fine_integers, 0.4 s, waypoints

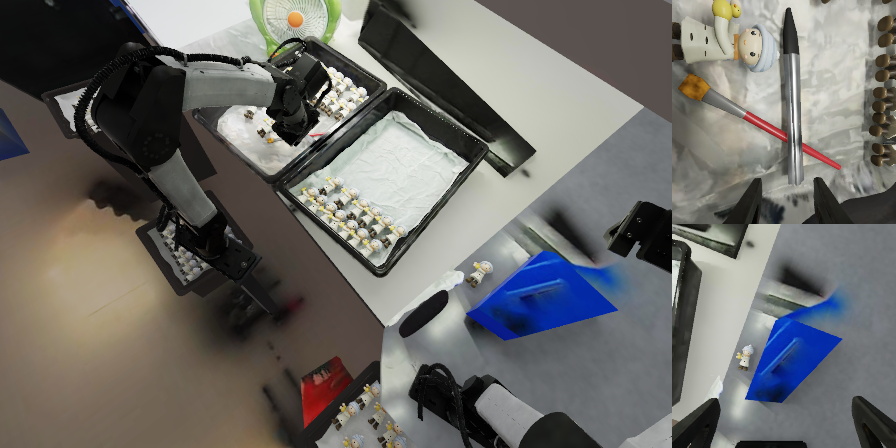R 271 -352 314, 47 1 -88, 0 -100 -1, 94. L 349 301 79, 37 19 -91, 92 -23 33, 37. Camera -84 -76 715, 37 23 -90, 53 -85 0
27133,-35213,31387,-30372,29,-7550,9400,34887,30061,7885,23023,18917,6325,3718

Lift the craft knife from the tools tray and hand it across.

27132,-35213,31389,-30372,28,-7551,9400,36598,30233,5029,22928,18848,6501,3652
